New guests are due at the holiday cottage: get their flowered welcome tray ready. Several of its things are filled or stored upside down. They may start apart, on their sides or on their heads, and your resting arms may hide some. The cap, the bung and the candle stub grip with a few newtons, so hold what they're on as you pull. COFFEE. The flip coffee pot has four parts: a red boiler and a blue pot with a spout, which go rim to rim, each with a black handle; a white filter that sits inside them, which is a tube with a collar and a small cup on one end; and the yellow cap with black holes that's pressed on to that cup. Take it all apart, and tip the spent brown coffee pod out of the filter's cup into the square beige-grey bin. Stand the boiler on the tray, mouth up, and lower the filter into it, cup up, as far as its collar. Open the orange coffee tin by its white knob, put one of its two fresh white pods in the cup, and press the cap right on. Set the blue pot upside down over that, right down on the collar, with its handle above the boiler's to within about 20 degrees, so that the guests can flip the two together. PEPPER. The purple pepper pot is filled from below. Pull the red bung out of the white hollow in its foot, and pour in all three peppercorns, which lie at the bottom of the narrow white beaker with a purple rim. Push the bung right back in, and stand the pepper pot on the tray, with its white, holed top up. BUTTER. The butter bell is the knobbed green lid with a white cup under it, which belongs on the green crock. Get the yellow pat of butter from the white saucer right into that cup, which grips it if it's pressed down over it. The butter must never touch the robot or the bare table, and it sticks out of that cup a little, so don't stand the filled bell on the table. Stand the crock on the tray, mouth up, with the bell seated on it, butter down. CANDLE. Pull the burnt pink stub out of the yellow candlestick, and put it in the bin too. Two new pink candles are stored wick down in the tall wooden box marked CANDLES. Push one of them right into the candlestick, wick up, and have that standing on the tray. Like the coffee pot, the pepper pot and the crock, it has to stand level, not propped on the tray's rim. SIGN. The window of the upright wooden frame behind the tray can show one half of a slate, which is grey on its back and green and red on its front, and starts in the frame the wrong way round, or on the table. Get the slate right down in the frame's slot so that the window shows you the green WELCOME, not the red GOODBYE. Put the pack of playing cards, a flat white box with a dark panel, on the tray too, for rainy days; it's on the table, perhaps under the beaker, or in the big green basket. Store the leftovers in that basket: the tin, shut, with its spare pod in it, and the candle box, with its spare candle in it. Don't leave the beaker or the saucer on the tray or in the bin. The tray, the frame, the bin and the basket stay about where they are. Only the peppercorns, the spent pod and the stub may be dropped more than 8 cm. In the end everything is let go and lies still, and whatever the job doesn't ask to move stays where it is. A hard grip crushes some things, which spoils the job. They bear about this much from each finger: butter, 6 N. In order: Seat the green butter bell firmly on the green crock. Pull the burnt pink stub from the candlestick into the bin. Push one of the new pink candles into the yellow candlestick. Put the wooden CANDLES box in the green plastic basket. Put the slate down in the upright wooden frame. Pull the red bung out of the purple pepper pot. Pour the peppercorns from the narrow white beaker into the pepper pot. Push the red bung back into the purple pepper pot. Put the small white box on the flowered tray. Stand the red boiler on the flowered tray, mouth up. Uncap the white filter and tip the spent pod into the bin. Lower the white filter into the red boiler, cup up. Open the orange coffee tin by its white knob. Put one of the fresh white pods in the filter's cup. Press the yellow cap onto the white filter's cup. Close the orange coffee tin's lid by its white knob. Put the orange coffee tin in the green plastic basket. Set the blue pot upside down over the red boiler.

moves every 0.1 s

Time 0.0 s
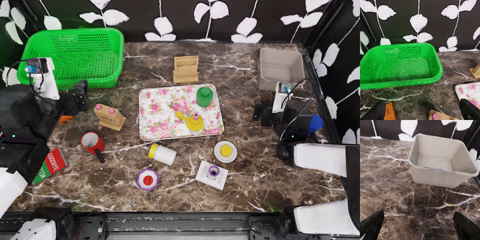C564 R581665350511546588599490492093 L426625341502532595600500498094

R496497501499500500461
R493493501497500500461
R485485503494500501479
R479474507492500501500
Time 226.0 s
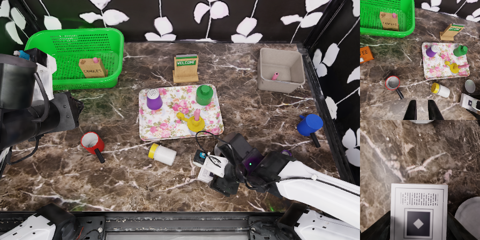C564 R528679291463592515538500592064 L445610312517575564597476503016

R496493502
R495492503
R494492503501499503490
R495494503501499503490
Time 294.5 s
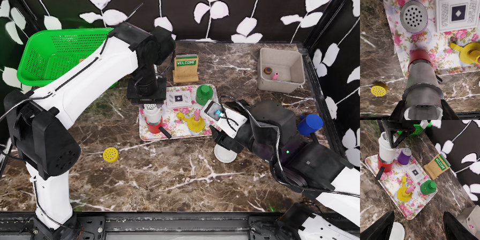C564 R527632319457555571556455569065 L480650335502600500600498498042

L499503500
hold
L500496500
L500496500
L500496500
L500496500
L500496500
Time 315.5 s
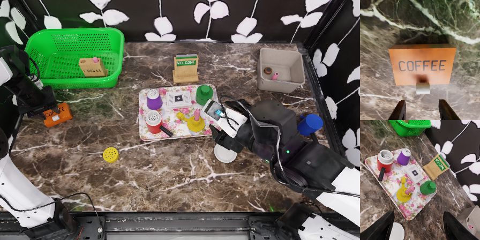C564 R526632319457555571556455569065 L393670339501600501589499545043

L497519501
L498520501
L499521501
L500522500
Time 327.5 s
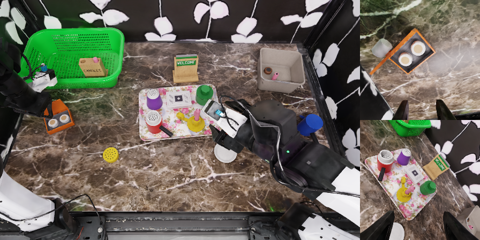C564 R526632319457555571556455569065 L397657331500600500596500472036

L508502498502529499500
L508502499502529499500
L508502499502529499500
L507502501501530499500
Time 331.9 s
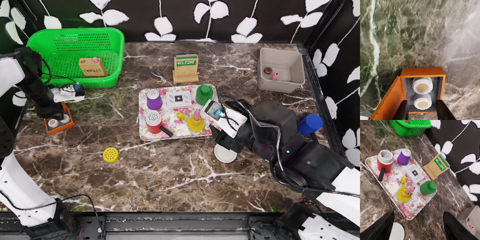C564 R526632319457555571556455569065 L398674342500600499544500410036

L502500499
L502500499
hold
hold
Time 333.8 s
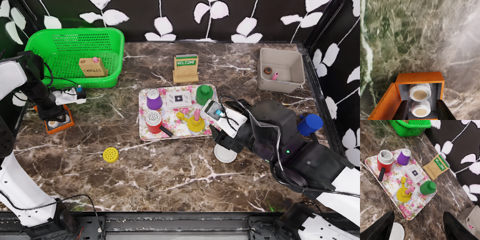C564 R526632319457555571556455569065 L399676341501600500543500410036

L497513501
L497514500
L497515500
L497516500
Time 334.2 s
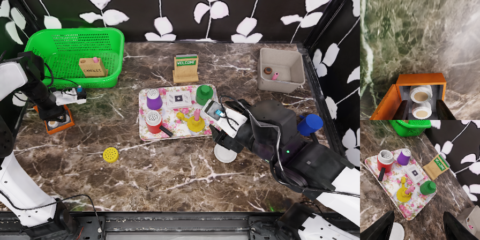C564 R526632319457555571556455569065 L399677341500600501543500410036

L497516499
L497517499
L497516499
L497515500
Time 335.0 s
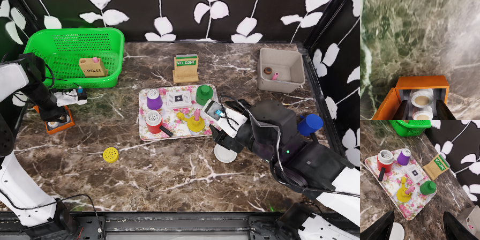C564 R526632319457555571556455569065 L398679341501600501543500410036

L498512498
L499506499
L499502501
hold
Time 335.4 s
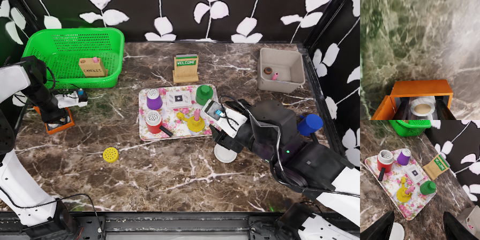C564 R526632319457555571556455569065 L398681341501600499544499410036

hold
hold
hold
L500500500500500499483
L500499500500500499483
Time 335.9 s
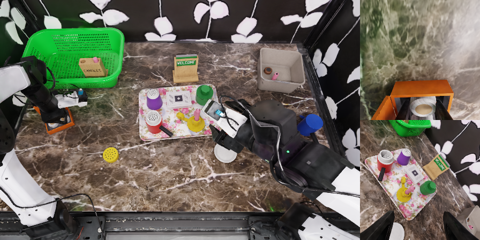C564 R526632319457555571556455569065 L398682341501600499544499410030

L500499500500500499490
L500499500500500500490
L500499500500500500490
L501496499
L501493498
L501486498
L501480498
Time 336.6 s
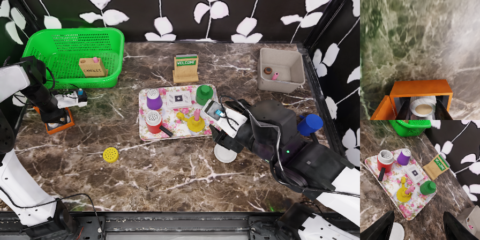C564 R526632319457555571556455569065 L398681340502600498544498410030

L501469499
L500461501
L500465501
L500473500
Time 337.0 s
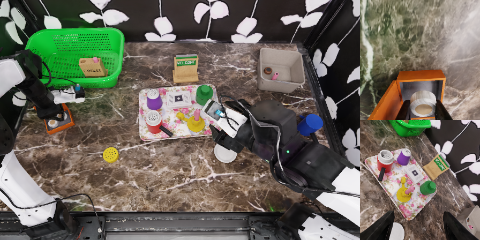C564 R526632319457555571556455569065 L398675341502600498544497410030

L501481498
L501485499
L500485501
L500486502
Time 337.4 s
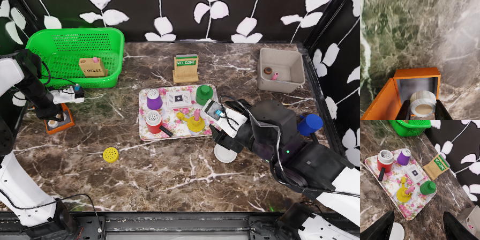C564 R526632319457555571556455569065 L398674340502600497544496410030

L499487503
L500490502
L500495501
hold
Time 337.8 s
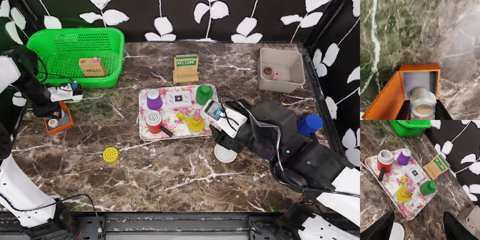C564 R526632319457555571556455569065 L398671341502600499544499410030

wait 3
L510497499
L519493498499499499490
L530488497
L539485496499497500490
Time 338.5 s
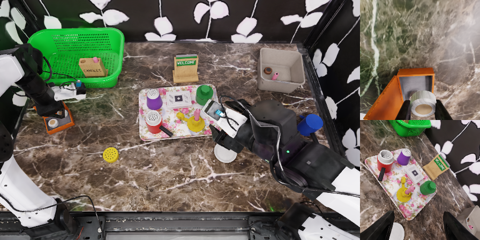C564 R526632319457555571556455569065 L403669341502600499543499410030

L542484495500496500490
L542485494499494500490
L540488492498493500490
L540490491498493500490
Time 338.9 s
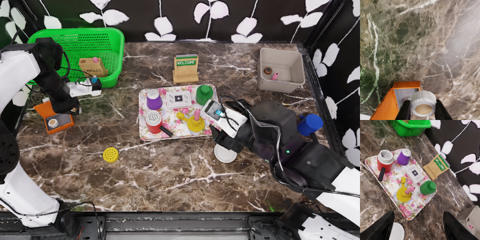C564 R526632319457555571556455569065 L417663340502600500544499410030

L540491492498493500490
L540489494499493500490
L540489495499493500490
L540489496500493501490
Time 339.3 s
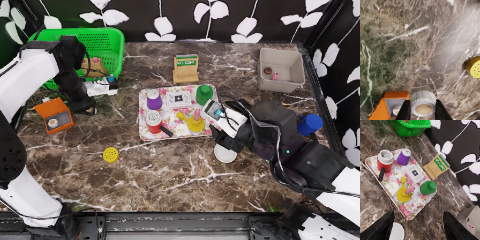C564 R526632319457555571556455569065 L431661338502600499546498411030

L540489496500493501490
L540489496500493501490
L539489497500492501490
L538491497500492501490
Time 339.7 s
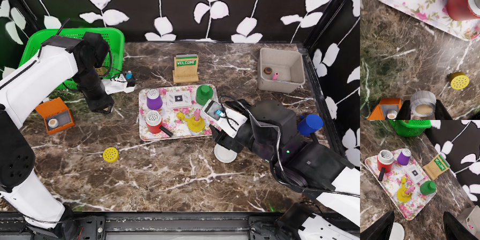C564 R526632319457555571556455569065 L445656337503600500548499412030

L538494496499492501490
L539497496498493502490
L539499496497493502490
L539502497497493503490
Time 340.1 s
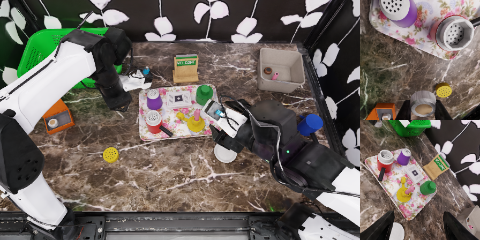C564 R526632319457555571556455569065 L459651336504600502551500414030

L538504496496493503490
L539504496497493503490
L536506497497493504490
L531508497497493504490
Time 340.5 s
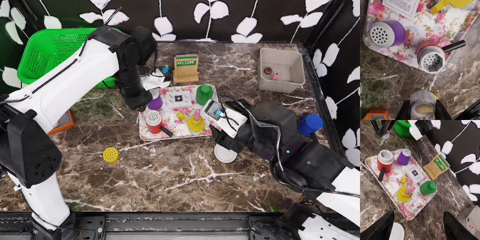C564 R526632319457555571556455569065 L472649335505600501553499415030

L525510498497494504490
L513511499498495504490
L507517500498496504490
L505520501498496504490
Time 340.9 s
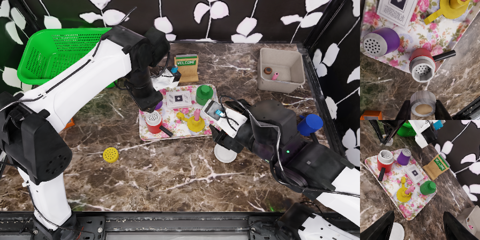C564 R526632319457555571556455569065 L478649334504600500556498417030

L505523502499497504490
L506525502499498504490
L505523502499499503490
L503523502499499503490
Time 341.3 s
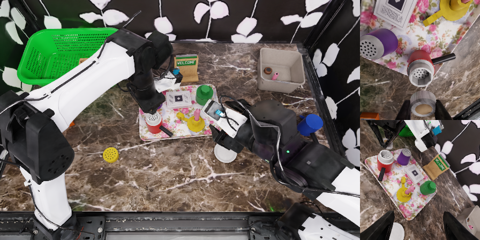C564 R526632319457555571556455569065 L479652334504600500557498418030

L502525502499499503490
L501526502499499504490
L502525502499499503490
L502521503499499503490
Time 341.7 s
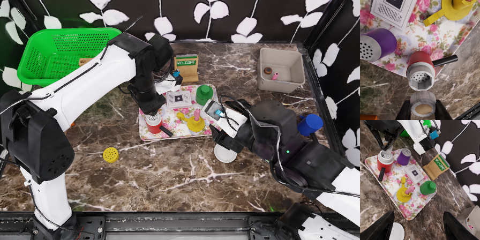C564 R526632319457555571556455569065 L479654334504600500558498418030

L502519502499499503490
L501517502499500503490
L501517501499500503490
L501517501499500503490
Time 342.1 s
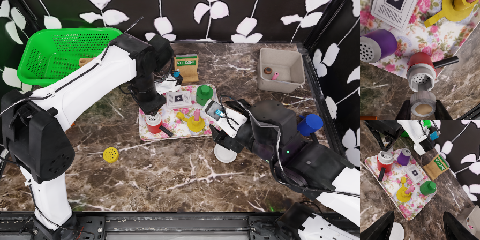C564 R526632319457555571556455569065 L479655335504600500558498418030

L500517501499500504490
L500515501499500503490
L500509501
L500503501
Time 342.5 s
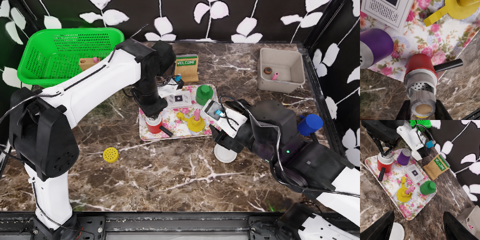C564 R526632319457555571556455569065 L480659334502600498557498418030

hold
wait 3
L499500500
L497502502
L498503502
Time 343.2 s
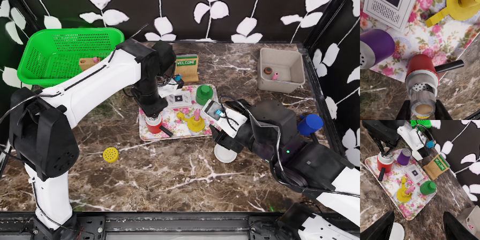C564 R526632319457555571556455569065 L480659335502600499558498418030

L498504501
L499504501
L498505501
L498504501
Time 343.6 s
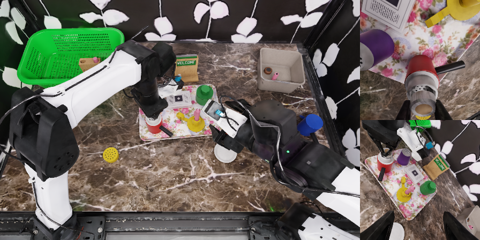C564 R526632319457555571556455569065 L480660335502600499558498418030

L498505501
L499505501
L499504501
L499503501
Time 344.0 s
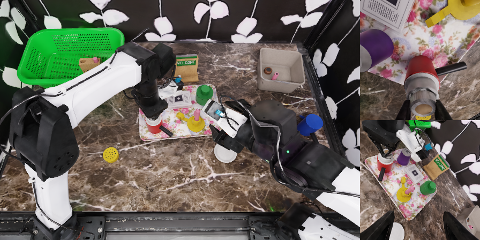C564 R526632319457555571556455569065 L480661335502600499558498418030

L498503501
L498502501
L498502501
hold
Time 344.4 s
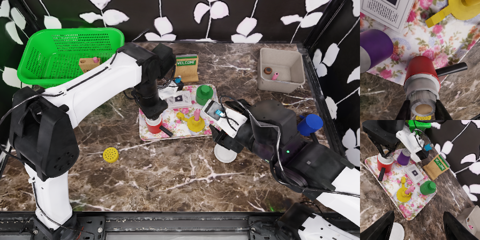C564 R526632319457555571556455569065 L480662335502600499558498418030

hold
L499500500500500500518
L499500500500500500518
L499500500500500500513
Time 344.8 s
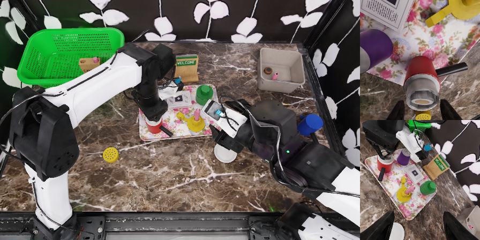C564 R526632319457555571556455569065 L480662335502600499558498418047

hold
hold
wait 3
L500493500
L501485500
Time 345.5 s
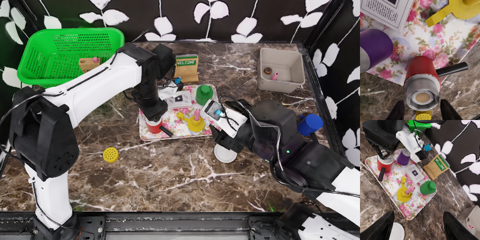C564 R526632319457555571556455569065 L479662335502600499558498418047

L502472499
L503460499
L496464489
L487473476
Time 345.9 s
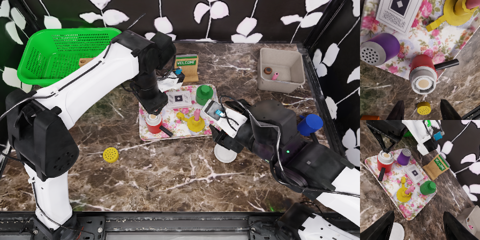C564 R526632319457555571556455569065 L480653335503600501558499418047

L475487466497499501525
L469490465499498500525
L468495470501497499514
L469501478503496498500
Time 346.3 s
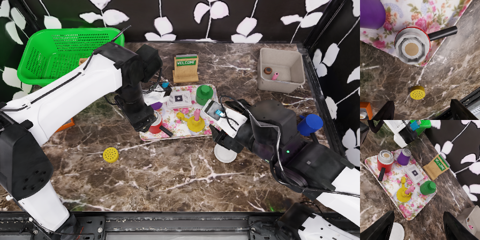C564 R526632319457555571556455569065 L469654323499600495559497420072

L471507483504496498500
L472511485505496497500
L474512486505497497500
L475512487506497497500
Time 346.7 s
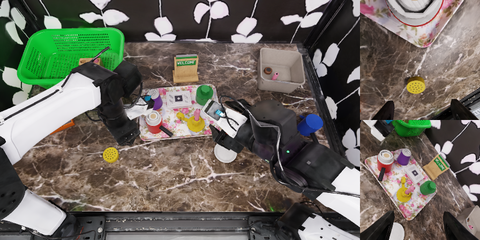C564 R526632319457555571556455569065 L457660315499600494563496423072

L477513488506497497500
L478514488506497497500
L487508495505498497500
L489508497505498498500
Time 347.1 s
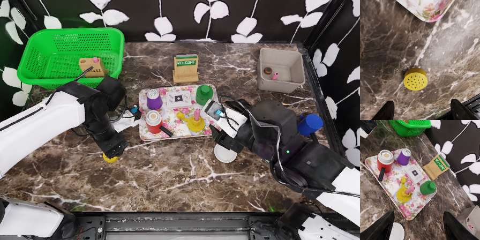C564 R526632319457555571556455569065 L450666310500600495566497425072

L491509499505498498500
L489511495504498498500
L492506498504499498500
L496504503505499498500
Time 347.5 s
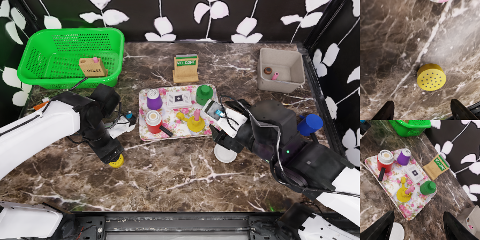C564 R526632319457555571556455569065 L446671307500600496568497427072

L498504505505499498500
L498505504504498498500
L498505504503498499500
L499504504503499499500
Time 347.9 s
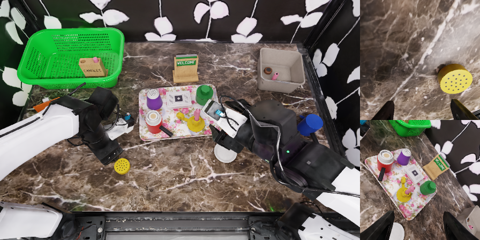C564 R526632319457555571556455569065 L444673307500600497569498428072

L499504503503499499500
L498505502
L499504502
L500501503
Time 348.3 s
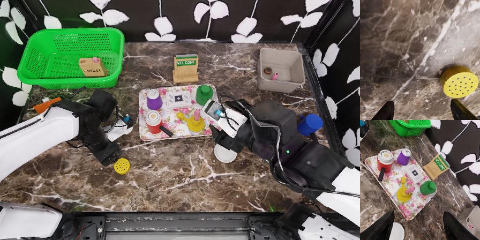C564 R526632319457555571556455569065 L444675307501600498570498428072

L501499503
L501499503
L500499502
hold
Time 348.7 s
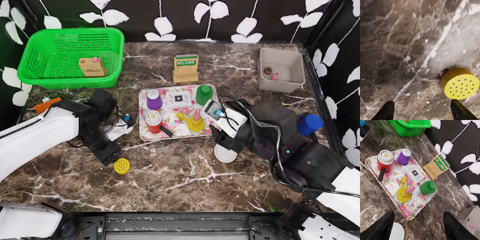C564 R526632319457555571556455569065 L444676308501600499570499428072

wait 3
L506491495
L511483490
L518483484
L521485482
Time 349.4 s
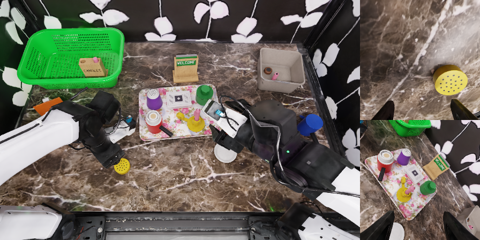C564 R526632319457555571556455569065 L447673305501600500568499427072

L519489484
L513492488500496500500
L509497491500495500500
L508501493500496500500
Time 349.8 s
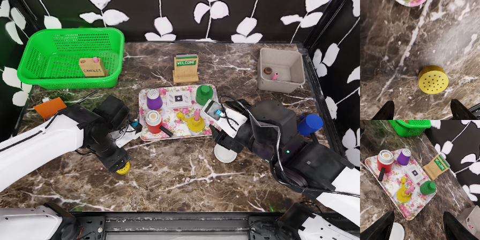C564 R526632319457555571556455569065 L451672301501600500569499427072

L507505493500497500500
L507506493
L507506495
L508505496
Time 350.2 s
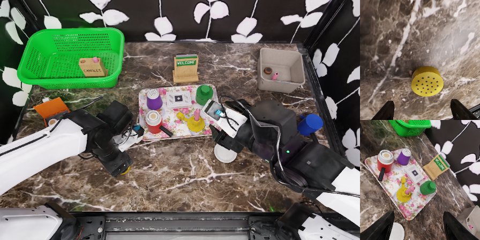C564 R526632319457555571556455569065 L453674299501600499569499428072

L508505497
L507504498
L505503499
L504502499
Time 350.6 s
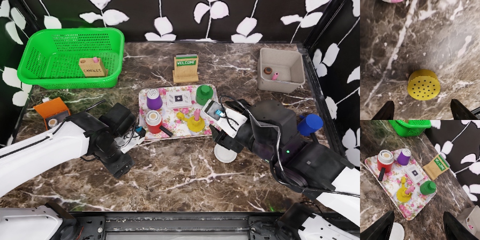C564 R526632319457555571556455569065 L454675299502600500570499428072

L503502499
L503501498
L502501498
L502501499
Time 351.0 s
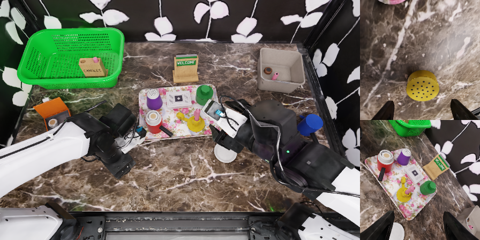C564 R526632319457555571556455569065 L454675299502600500570499429072

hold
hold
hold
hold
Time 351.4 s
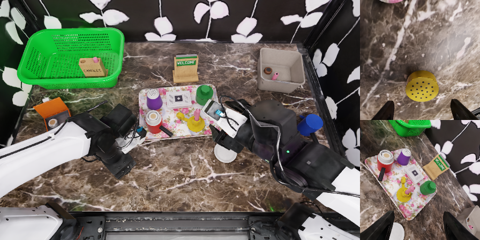C564 R526632319457555571556455569065 L455675298502600500571499429072

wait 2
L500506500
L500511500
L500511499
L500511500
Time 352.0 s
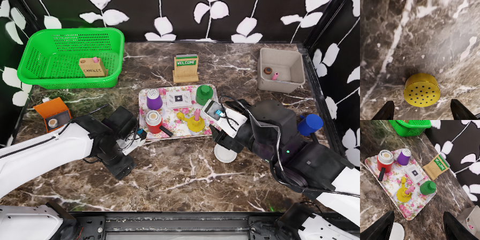C564 R526632319457555571556455569065 L454678298501600499570499429072

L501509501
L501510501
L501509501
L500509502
